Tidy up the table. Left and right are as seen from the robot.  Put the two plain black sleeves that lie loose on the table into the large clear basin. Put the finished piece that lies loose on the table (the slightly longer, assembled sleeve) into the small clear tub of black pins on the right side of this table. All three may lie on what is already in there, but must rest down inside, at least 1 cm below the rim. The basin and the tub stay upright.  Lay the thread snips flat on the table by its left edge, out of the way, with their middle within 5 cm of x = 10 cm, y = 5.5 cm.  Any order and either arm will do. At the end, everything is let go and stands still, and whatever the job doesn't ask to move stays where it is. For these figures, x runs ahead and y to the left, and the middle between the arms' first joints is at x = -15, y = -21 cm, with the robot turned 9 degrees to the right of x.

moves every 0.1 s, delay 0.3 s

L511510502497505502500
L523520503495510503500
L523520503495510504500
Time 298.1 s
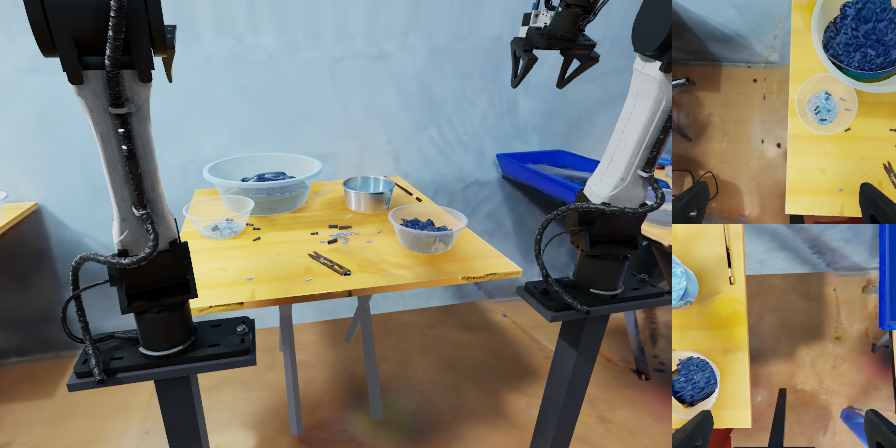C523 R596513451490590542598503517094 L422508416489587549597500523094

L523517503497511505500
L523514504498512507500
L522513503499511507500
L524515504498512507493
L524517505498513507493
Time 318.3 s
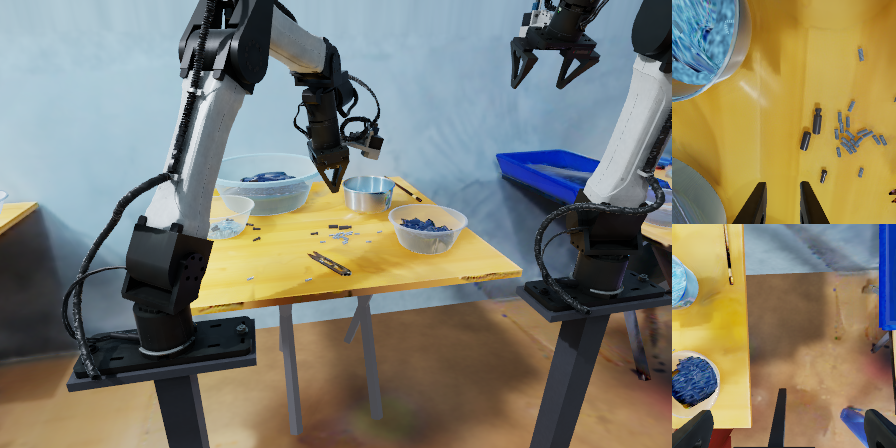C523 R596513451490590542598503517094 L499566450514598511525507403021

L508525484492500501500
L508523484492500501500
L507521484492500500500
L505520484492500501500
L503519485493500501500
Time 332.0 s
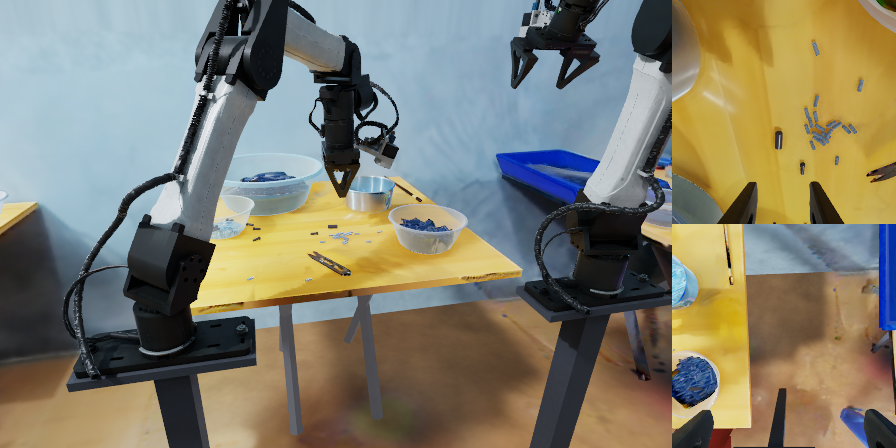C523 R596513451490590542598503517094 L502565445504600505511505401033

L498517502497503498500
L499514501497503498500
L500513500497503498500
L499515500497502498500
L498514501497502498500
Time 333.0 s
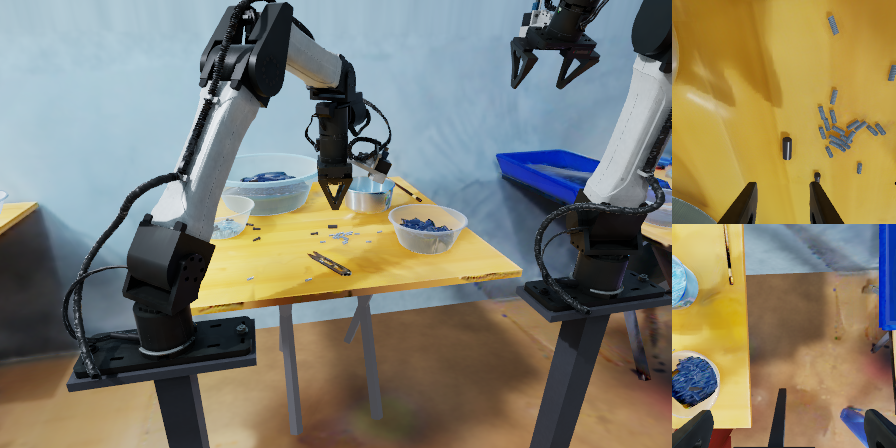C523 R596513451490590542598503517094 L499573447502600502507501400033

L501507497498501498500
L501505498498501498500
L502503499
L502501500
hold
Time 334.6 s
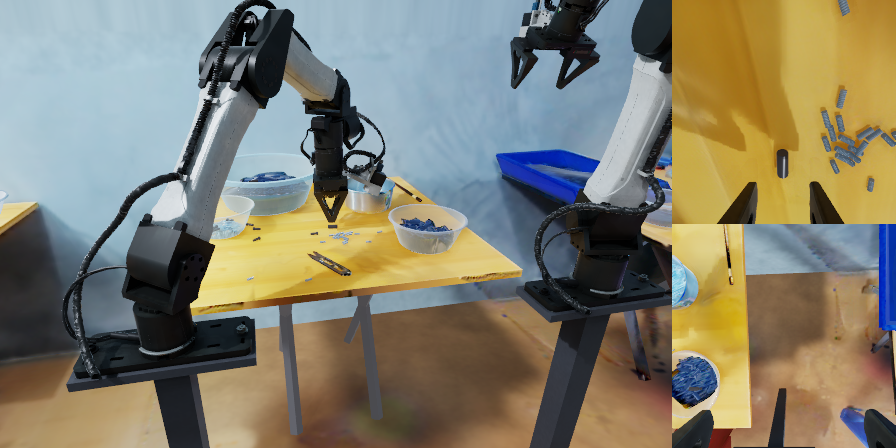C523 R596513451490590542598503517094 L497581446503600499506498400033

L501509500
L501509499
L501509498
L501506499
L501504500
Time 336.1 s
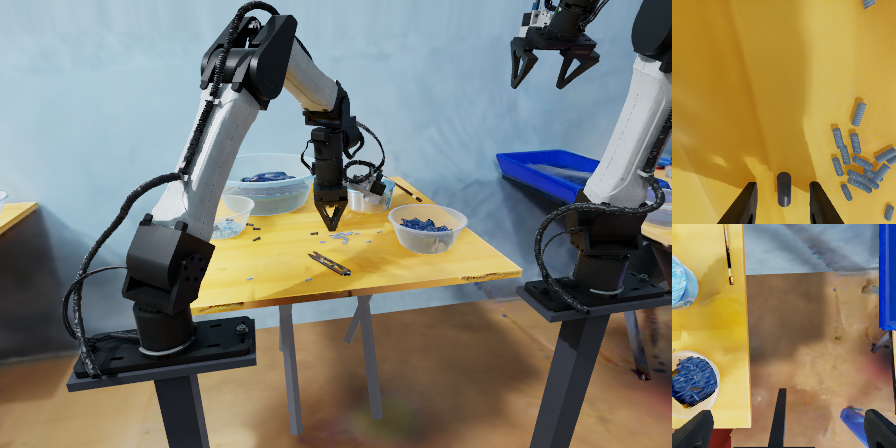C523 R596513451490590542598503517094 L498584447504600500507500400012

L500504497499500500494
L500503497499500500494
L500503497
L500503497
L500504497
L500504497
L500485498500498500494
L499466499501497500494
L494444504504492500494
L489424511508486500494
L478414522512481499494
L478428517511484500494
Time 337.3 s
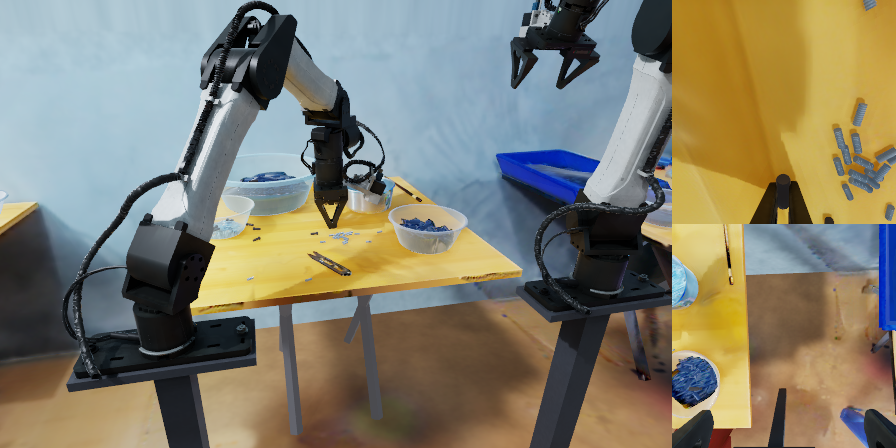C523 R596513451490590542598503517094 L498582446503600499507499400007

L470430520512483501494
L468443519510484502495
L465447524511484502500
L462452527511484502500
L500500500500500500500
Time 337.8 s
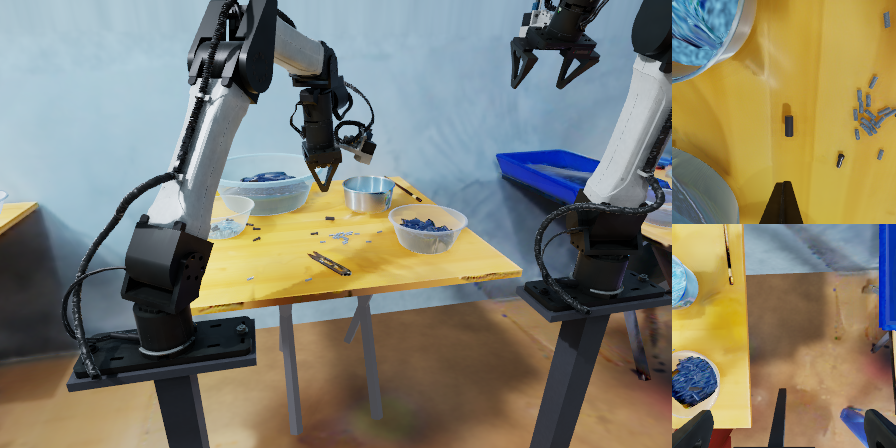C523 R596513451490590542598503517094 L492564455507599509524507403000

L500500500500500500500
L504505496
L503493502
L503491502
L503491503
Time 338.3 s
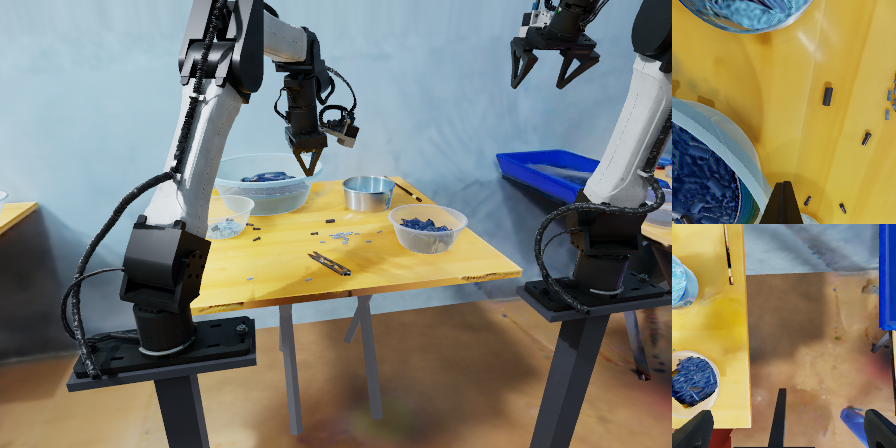C523 R596513451490590542598503517094 L486560460506599512532510406000

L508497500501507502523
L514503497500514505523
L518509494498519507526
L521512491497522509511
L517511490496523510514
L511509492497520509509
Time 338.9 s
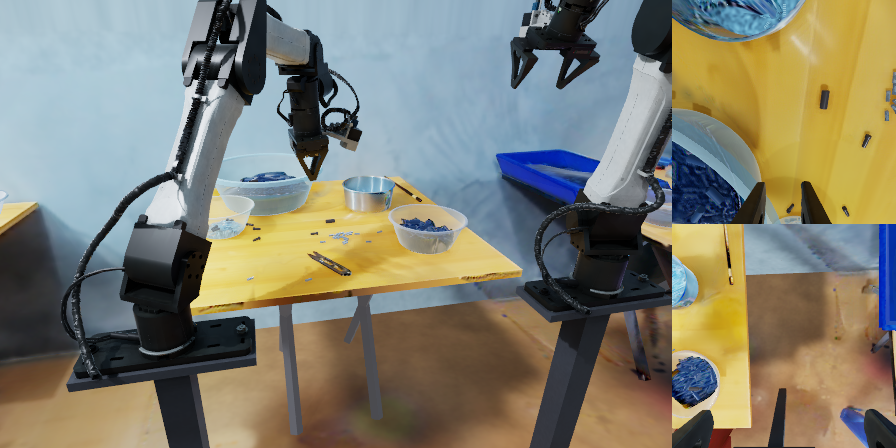C523 R596513451490590542598503517094 L489562459505599511524509403028

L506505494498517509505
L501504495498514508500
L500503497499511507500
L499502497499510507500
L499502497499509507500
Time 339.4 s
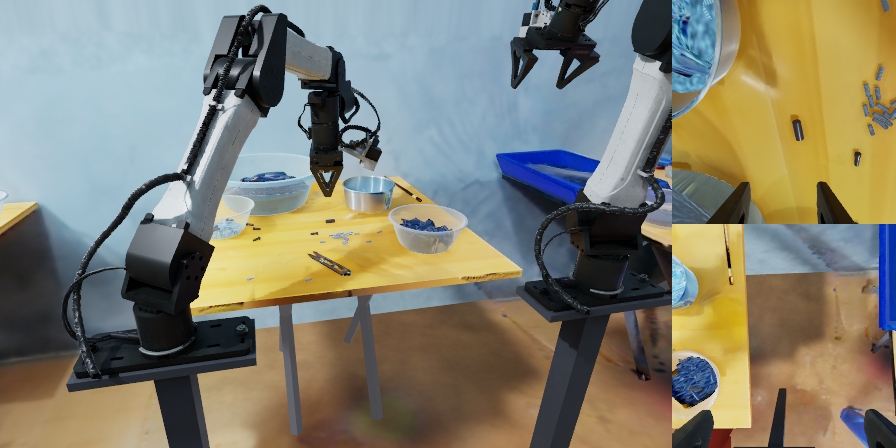C523 R596513451490590542598503517094 L496569456502600504499504400042

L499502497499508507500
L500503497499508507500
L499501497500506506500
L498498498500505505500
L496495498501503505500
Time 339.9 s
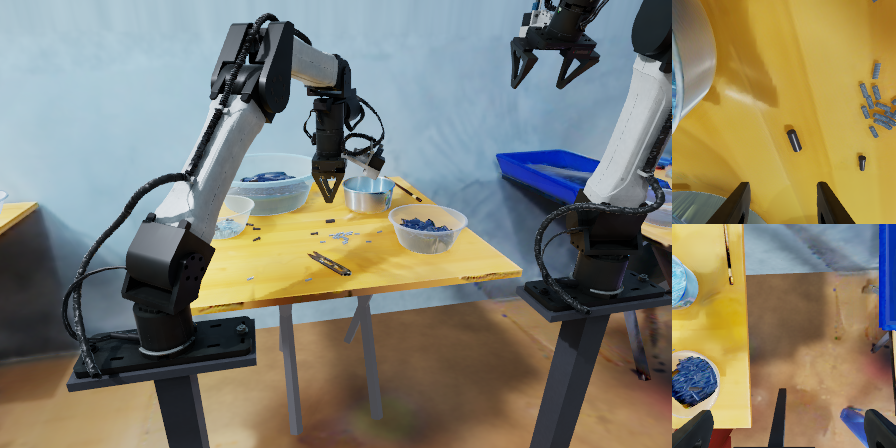C523 R596513451490590542598503517094 L497572455500600502490502401042

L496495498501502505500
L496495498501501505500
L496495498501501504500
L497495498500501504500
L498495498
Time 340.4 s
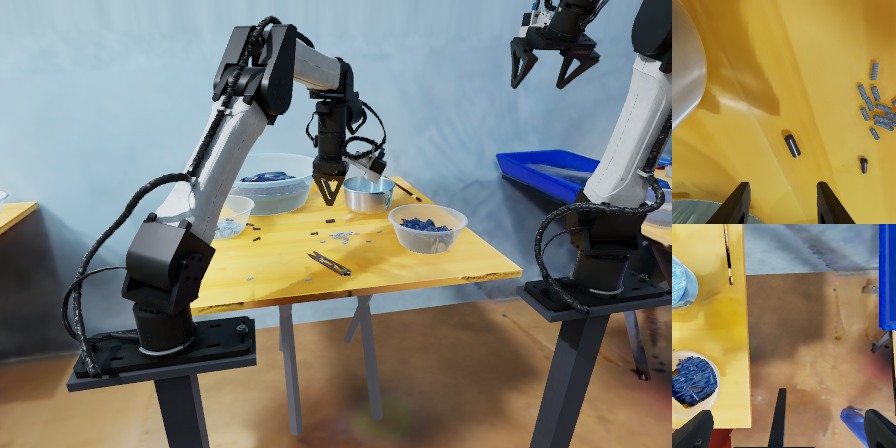C523 R596513451490590542598503517094 L497573455498600502487502401042

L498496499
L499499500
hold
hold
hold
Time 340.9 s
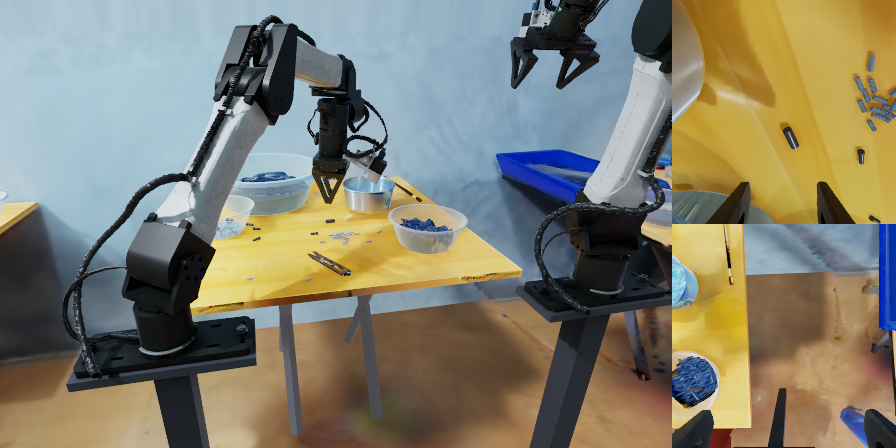C523 R596513451490590542598503517094 L496572455495600502486501401042

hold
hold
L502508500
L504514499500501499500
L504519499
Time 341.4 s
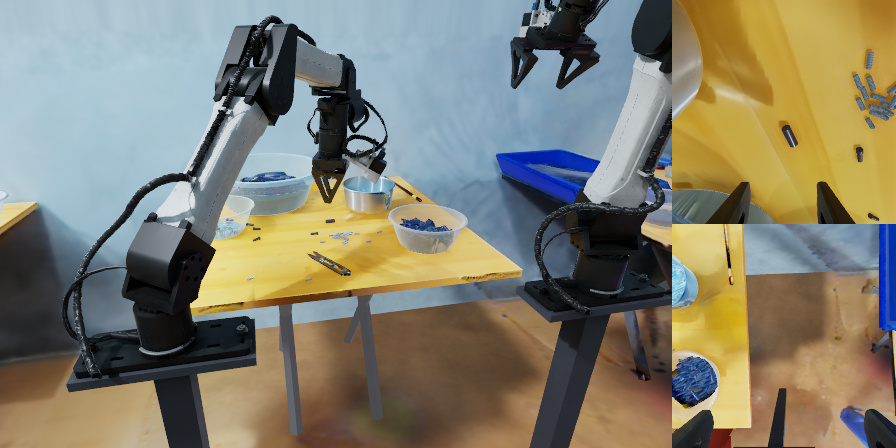C523 R596513451490590542598503517094 L496572455495600502486501401042

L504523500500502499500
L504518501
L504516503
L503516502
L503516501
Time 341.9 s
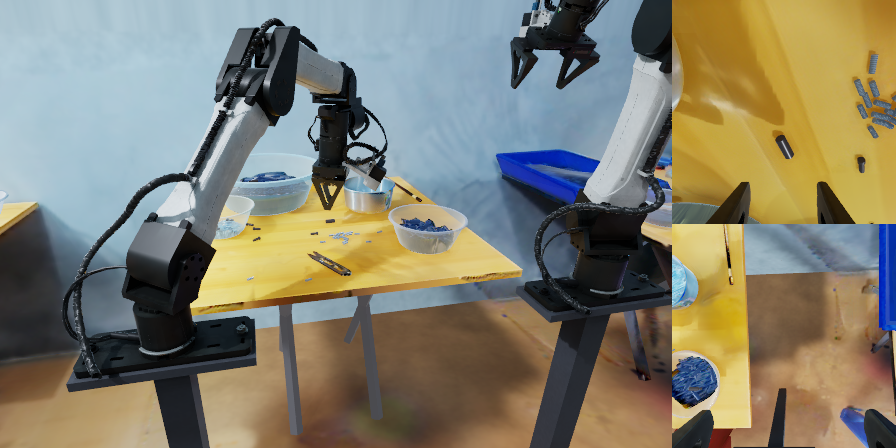C523 R596513451490590542598503517094 L496576454494600501485500401042

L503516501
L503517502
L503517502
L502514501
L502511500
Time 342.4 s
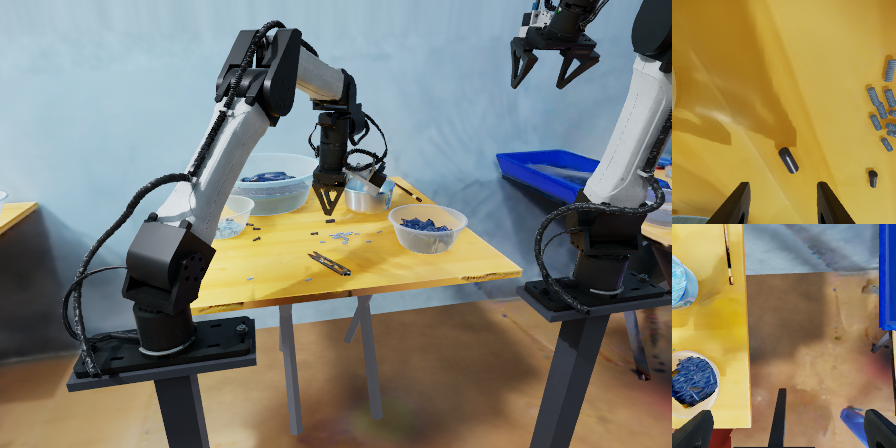C523 R596513451490590542598503517094 L497579455494600502484501401042

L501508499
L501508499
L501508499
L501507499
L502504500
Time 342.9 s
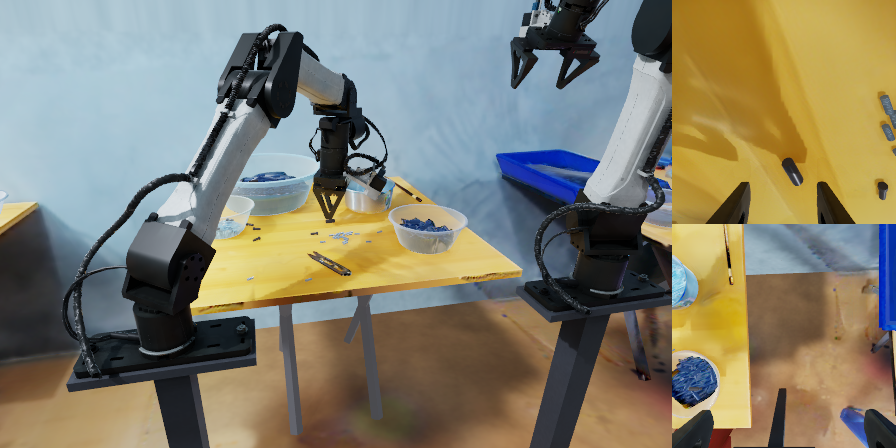C523 R596513451490590542598503517094 L497581455494600502484501401042

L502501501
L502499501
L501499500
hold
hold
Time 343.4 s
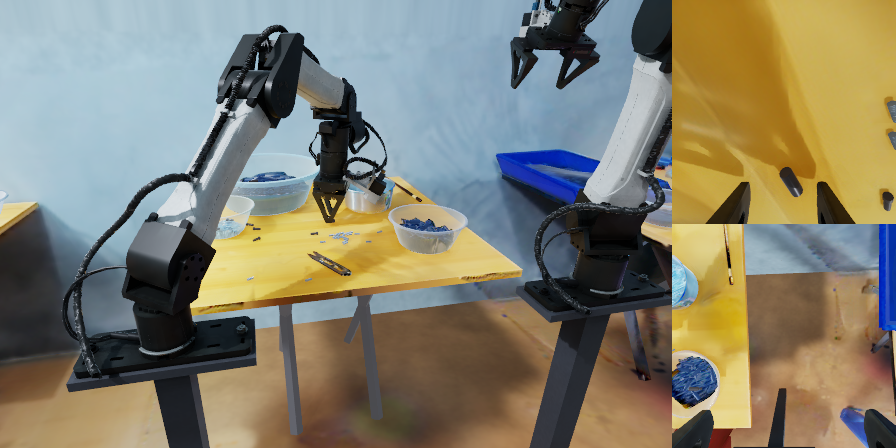C523 R596513451490590542598503517094 L497583455495600502484501401042

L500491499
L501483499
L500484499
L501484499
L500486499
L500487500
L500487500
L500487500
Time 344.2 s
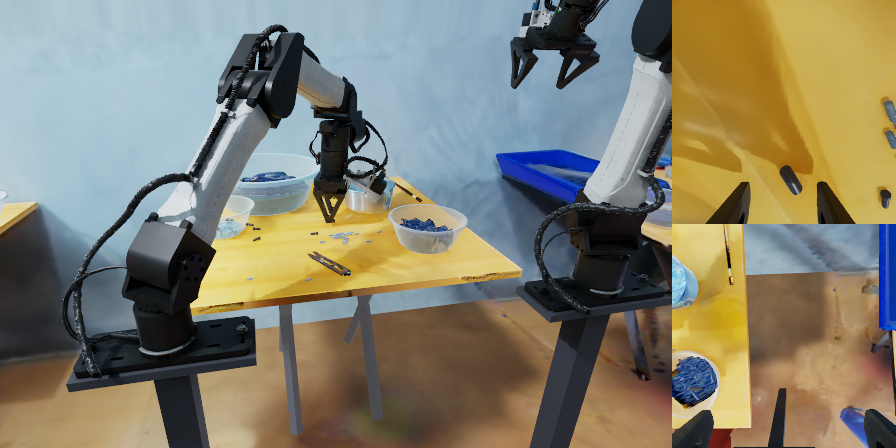C523 R596513451490590542598503517094 L497582455494600502484501401042

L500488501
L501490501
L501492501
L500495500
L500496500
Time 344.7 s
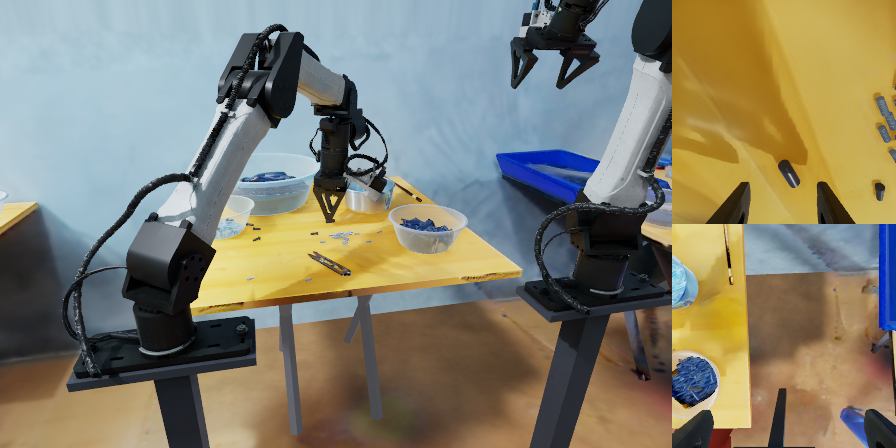C523 R596513451490590542598503517094 L497580455494600501484500401042

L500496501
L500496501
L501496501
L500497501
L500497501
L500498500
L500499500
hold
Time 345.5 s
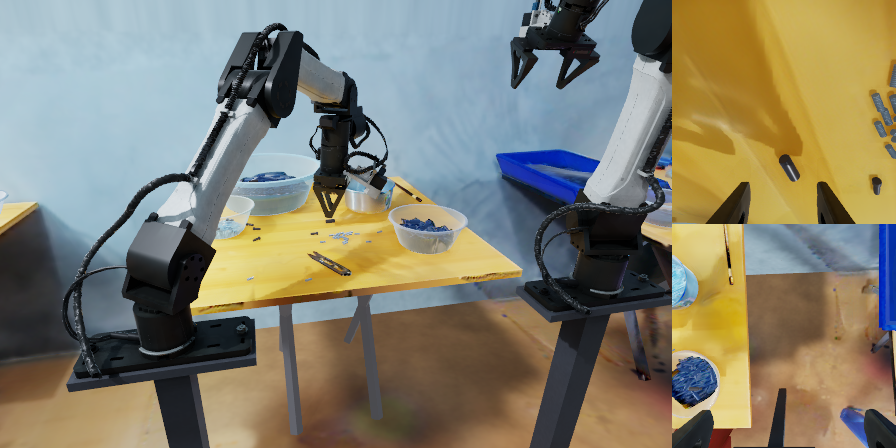C523 R596513451490590542598503517094 L497579455494600502484501401042

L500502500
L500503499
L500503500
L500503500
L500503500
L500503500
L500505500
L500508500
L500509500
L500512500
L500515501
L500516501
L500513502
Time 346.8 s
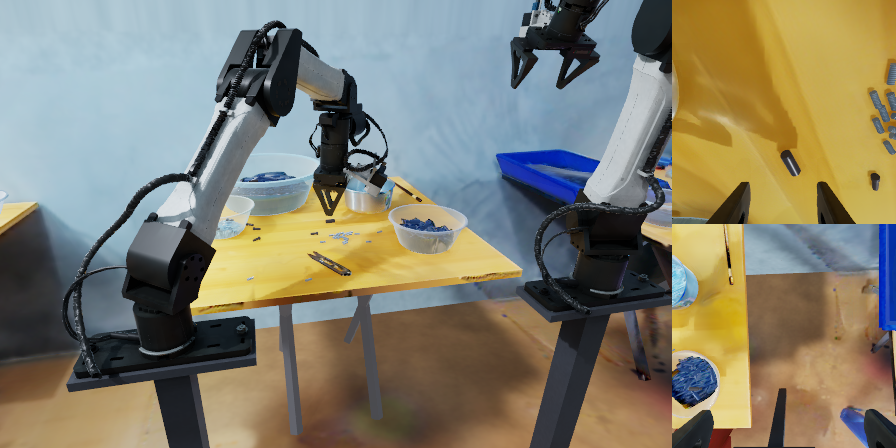C523 R596513451490590542598503517094 L497579455495600502484501401042

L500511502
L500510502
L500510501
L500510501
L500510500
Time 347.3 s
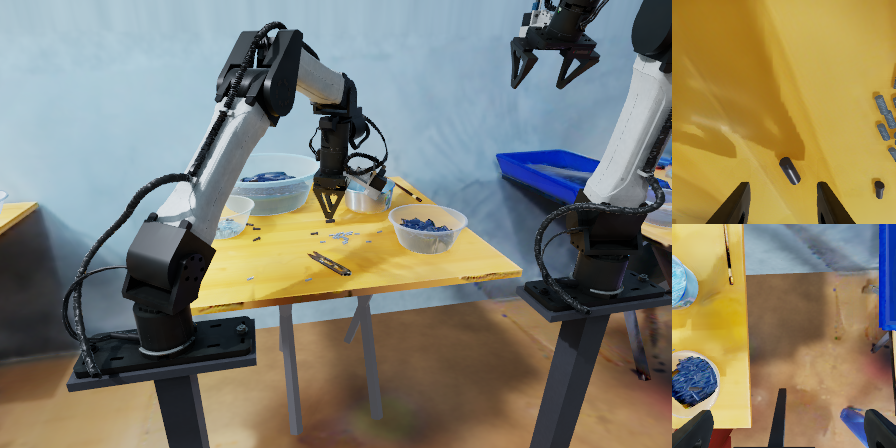C523 R596513451490590542598503517094 L497580455495600502484501401042

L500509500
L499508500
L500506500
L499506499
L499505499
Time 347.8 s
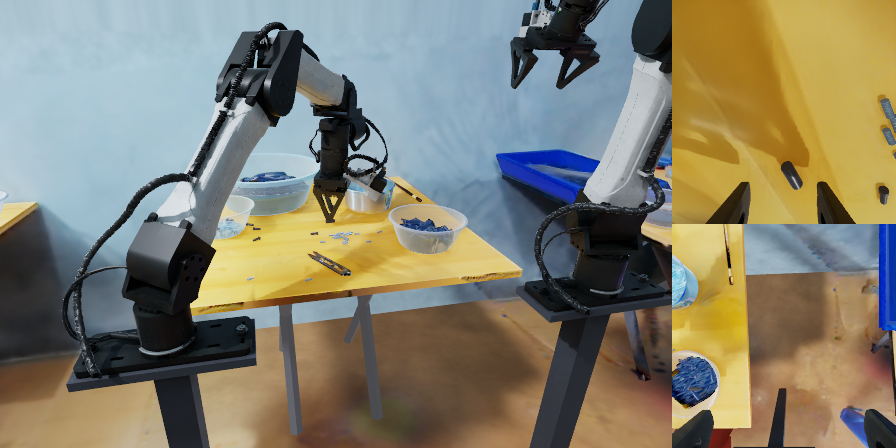C523 R596513451490590542598503517094 L497581455495600503484502401042

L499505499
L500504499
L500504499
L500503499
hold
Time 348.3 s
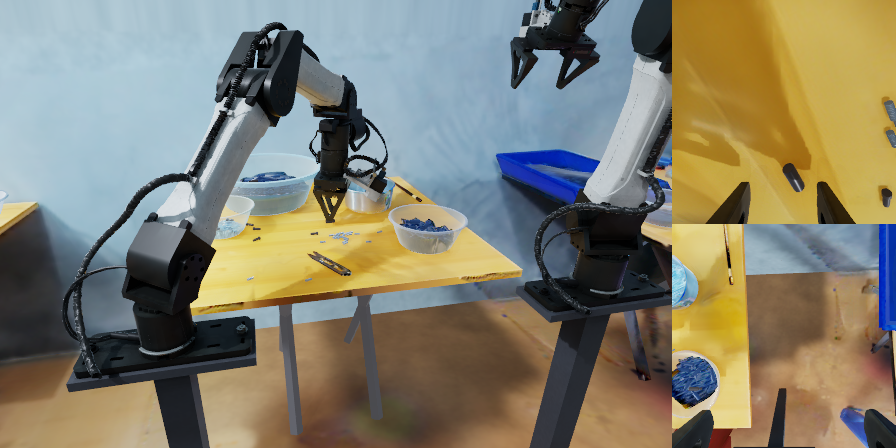C523 R596513451490590542598503517094 L497582455495600503484502401042

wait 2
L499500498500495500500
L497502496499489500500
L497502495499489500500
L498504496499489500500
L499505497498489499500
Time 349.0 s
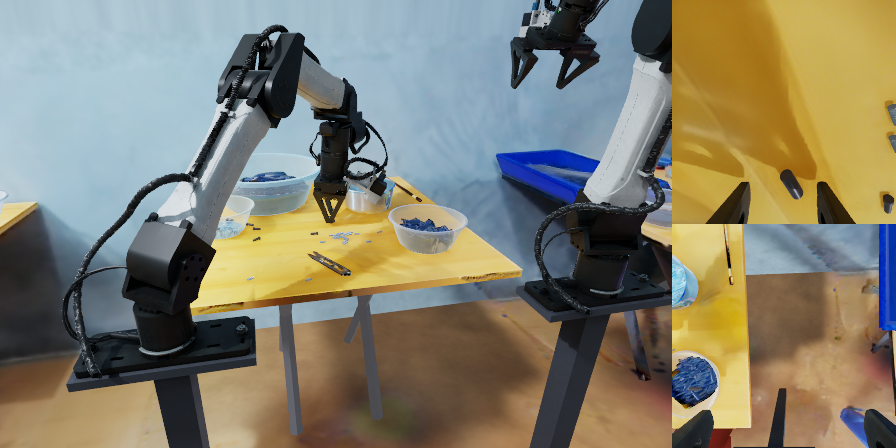C523 R596513451490590542598503517094 L497583455495600502486501401042

L500503498499492499500
L501503498499494499500
L500502498499496499500
L500502498
L500502498
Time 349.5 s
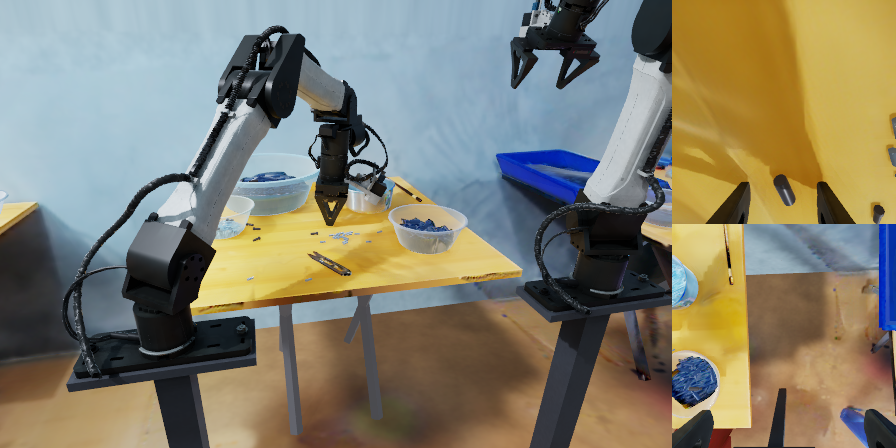C523 R596513451490590542598503517094 L497584454494600500495500400042

L500502499
L500502499
hold
hold
hold
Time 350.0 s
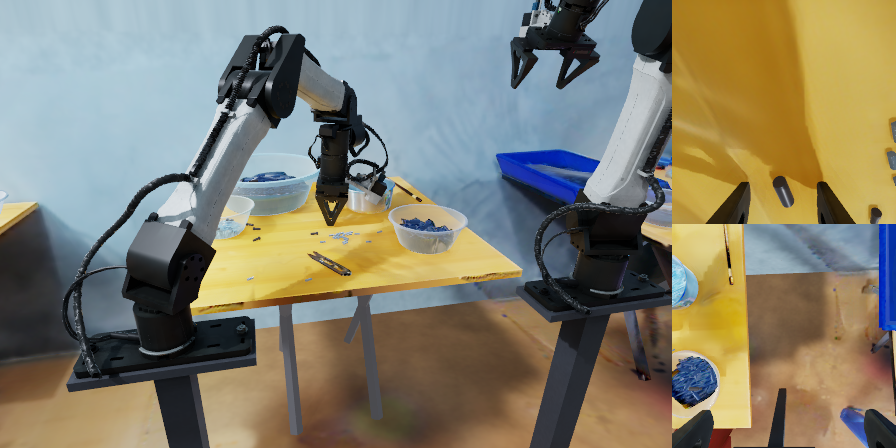C523 R596513451490590542598503517094 L497584454495600500497500400042

hold
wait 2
L499500500500500500460
L499500500500500500460
L499500499500500501482
L500500498500501501493
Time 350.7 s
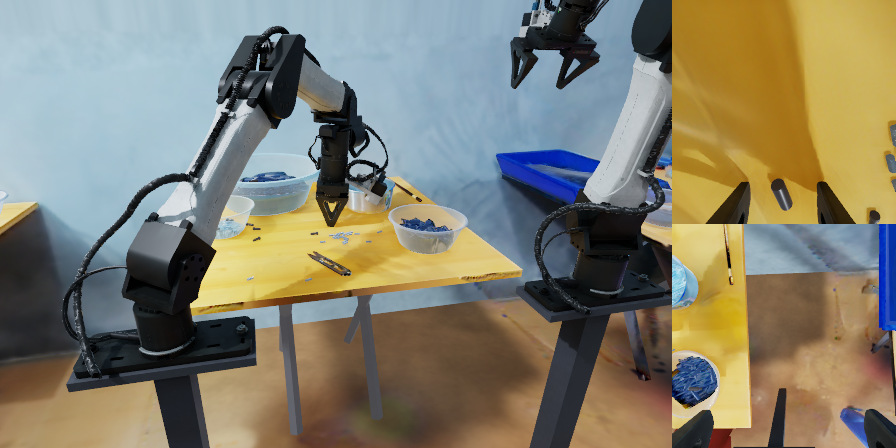C523 R596513451490590542598503517094 L497585454495600500498500400019

L499500498500501501493
L499500498500501501493
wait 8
L499483499502500500493
L499466499504499500493
L498445500509494498493
L497425502514488497493
L498428505515490496493
L492423509517487496493
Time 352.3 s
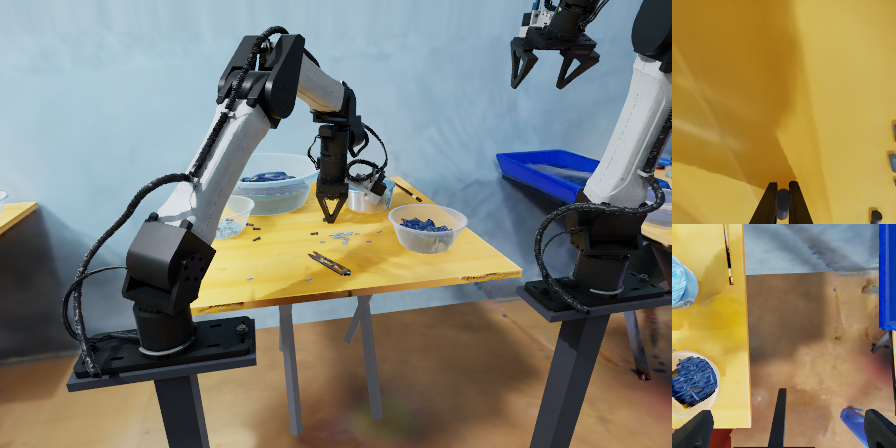C523 R596513451490590542598503517094 L497584453495600499500499400008

L486425512517485496493
L473427521517482496493
L463422531519480495493
L470433527518485496493
L469443525516487497493
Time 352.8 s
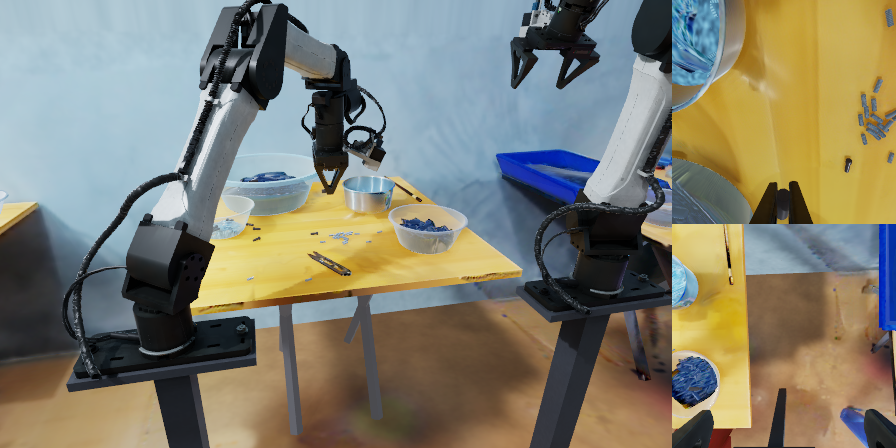C523 R596513451490590542598503517094 L495565455500599511516511402008

L471453523514489497493
L469455528515488497493
L465462533515487496493
L462470535514487496493
L464478536514487495493
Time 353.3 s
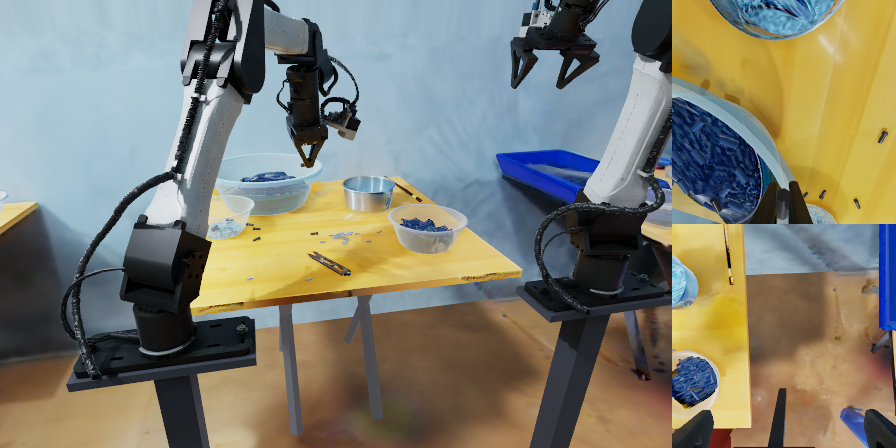C523 R596513451490590542598503517094 L483554465502598522534520408008

L471489537514488495494
L476500538513488494494
L481509536511490494494
L484522531508493496494
L487528528505495497494
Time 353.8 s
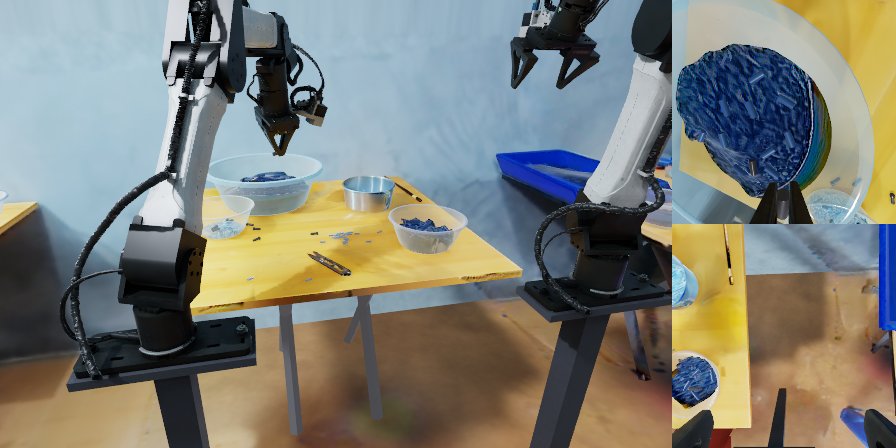C523 R596513451490590542598503517094 L466551475501595531551526418007

L494518523506498498494
L498513520506499498494
L501510517506500499494
L502507516506500499494
L501507515505500499494
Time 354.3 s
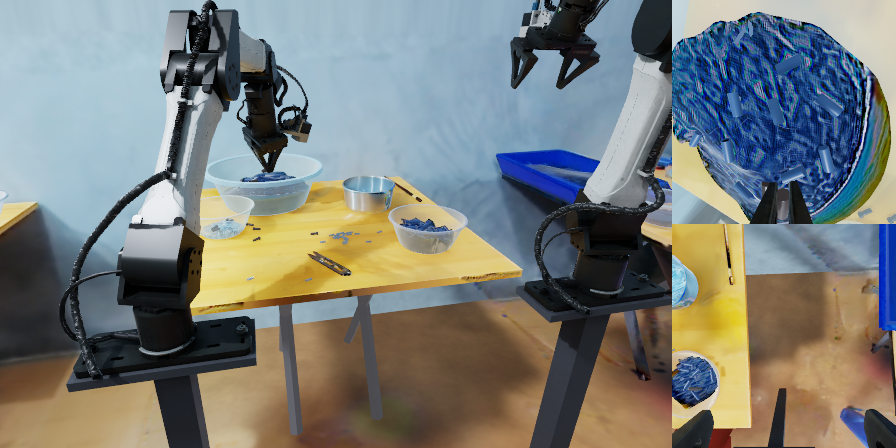C523 R596513451490590542598503517094 L460564480500596529557523421007

L501502513505500499515
L501496512506500499515
L501493511506500499511
L501492511506500499500
L501489511506500499500
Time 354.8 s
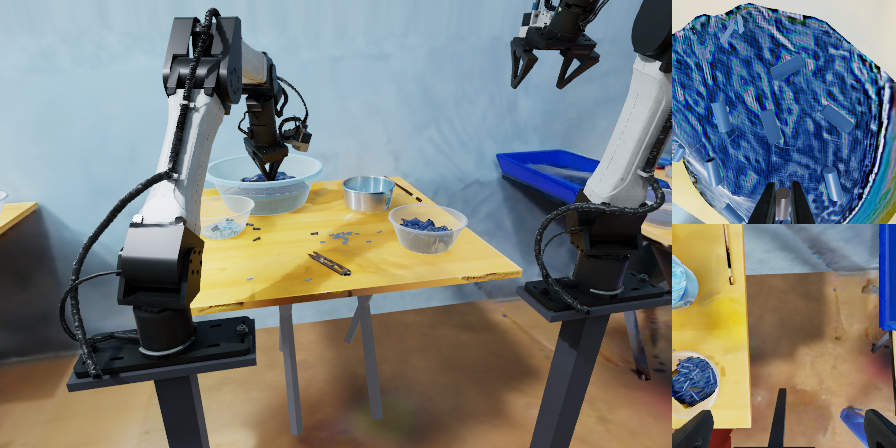C523 R596513451490590542598503517094 L460569481501596529557523421021

L501488511506500499500
L501479509505500499500
L501470506505500500500
L500458502504500500500
L500452495503500500500
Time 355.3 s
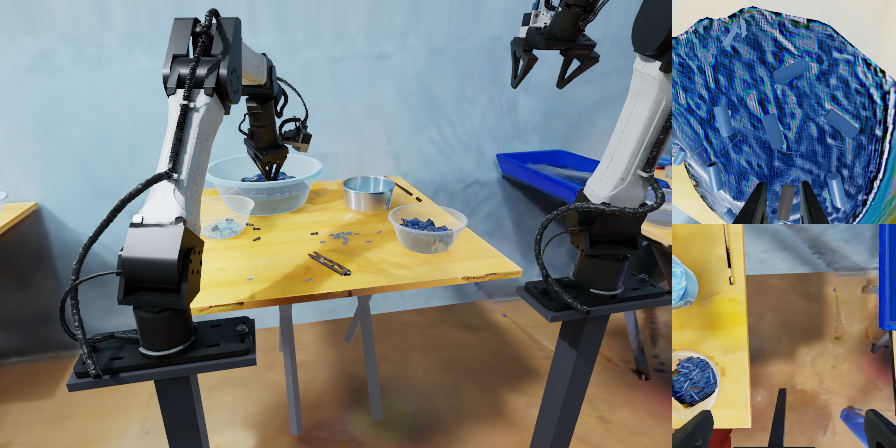C523 R596513451490590542598503517094 L461569482501595530557524422021

L499453488
L498456482
L498461484
L499460490504500500500
L500462495506500500500
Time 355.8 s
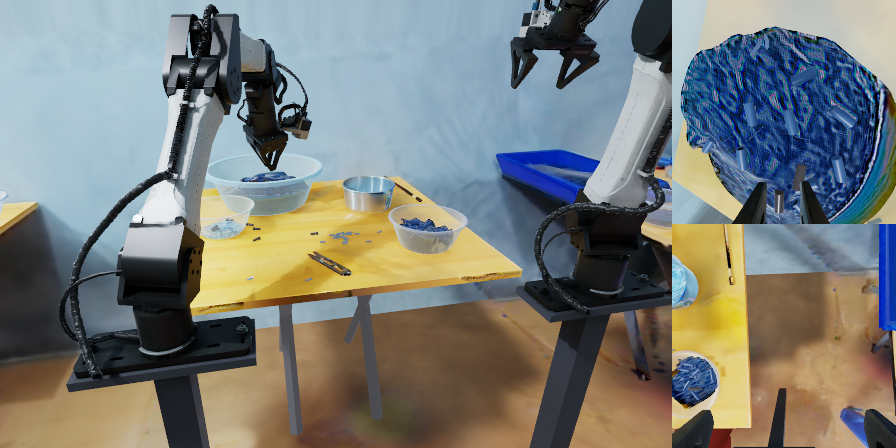C523 R596513451490590542598503517094 L460562481501595530557524422021

L500467497505500500500
L500469498505500500500
L500469498506500500500
L500471499506500500500
L500477500505500500500
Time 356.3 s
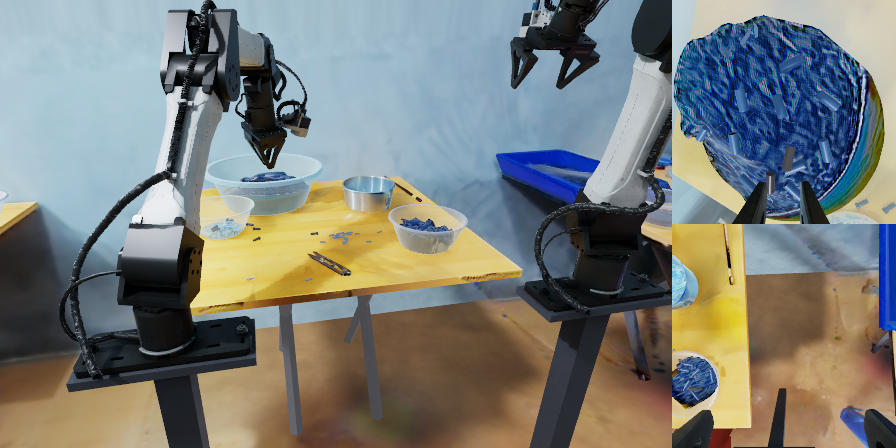C523 R596513451490590542598503517094 L460559479501596528557523421021

L500489501
hold
L500508500
L500509500
L500508501
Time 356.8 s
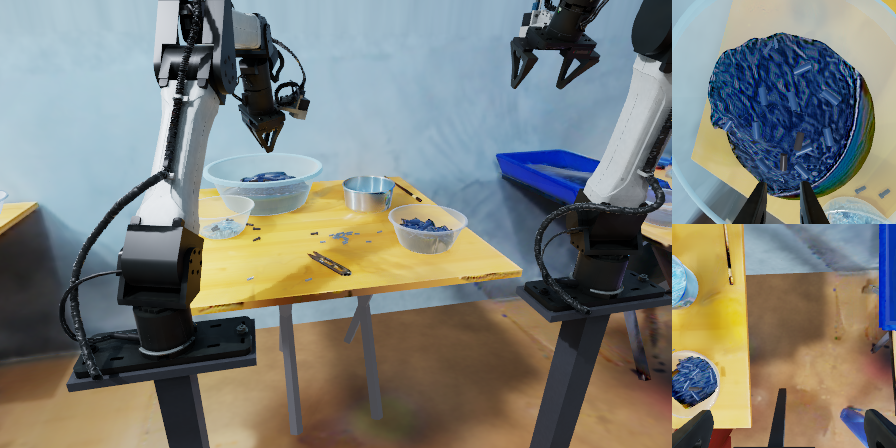C523 R596513451490590542598503517094 L460549479502594535558528423021

L500508501
L500508501
L499508501
L499508501
L499508501
L500507501
L500506501
L499503500
L499500500
hold
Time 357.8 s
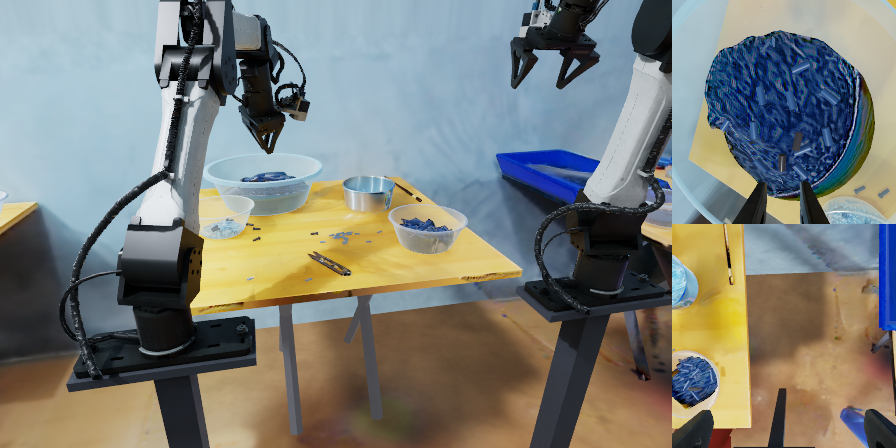C523 R596513451490590542598503517094 L460551479501594533558527423021

hold
L507497487499493497500
L514495474497486495500
L518492463496480493500
L523478461499477492500
L524469460502475492500
